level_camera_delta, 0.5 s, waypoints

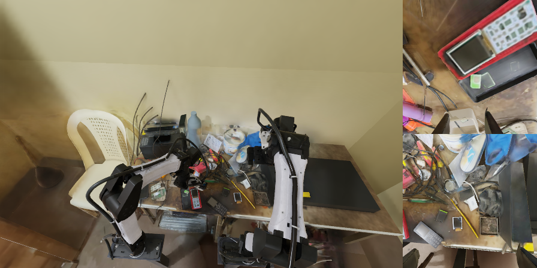R 229 537 370, 0 90 44, 100 2 -4, 92. L -91 770 380, 2 100 3, -38 4 -92, 32. Camera 845, -1 72 69, 100 2 0

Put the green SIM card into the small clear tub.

R500500500 L496532490494502504501
